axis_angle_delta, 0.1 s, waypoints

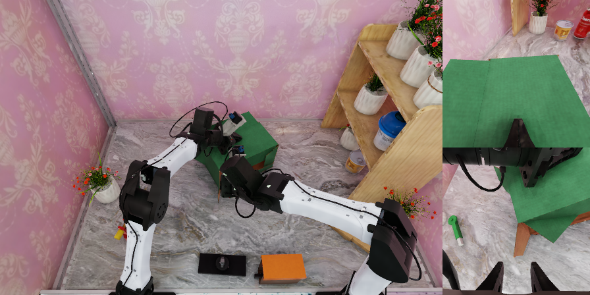R 316 51 183, 62 35 -70, 21 -94 -27, 31. L 511 5 157, 38 -80 -46, -91 -42 -3, 0. Camera -117 69 891, 62 0 -78, 0 -100 0

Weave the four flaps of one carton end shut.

right position: -0.6 0.5 -1.6; rotation: -0.58 0.54 -0.61 8.5; gripper: 3.2
left position: -1.3 0.2 -2.7; rotation: 0.35 0.94 0.00 6.1
